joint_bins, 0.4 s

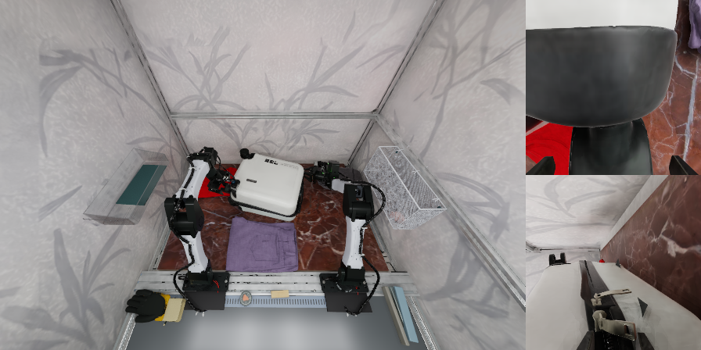R joints -3 136 92 14 -61 61, 571 -192 105, 48 84 -24, -7 -24 -97, 27. L joints -1 114 110 -78 15 110, 405 255 177, 12 -26 -96, -91 35 -21, 75. Camera -113 46 892, 64 1 -77, 1 -100 -1

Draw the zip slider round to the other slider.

122 86 79 147 146 145 90 138 109 125 117 132 129 213
